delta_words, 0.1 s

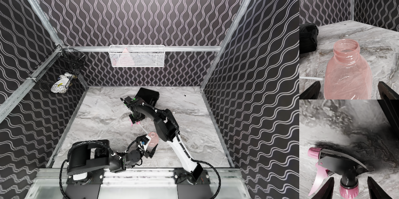R -91 775 410, -2 100 4, 88 -1 48, 53. L 8 730 244, 63 22 74, 76 1 -65, 92. Camera 799, 0 78 63, 100 0 0

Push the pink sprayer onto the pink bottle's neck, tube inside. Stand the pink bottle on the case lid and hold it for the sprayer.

R down 4 near 1 tipnear 1 close 1 L right 2 up 2 away 1 cw 1 tipright 1 open 1
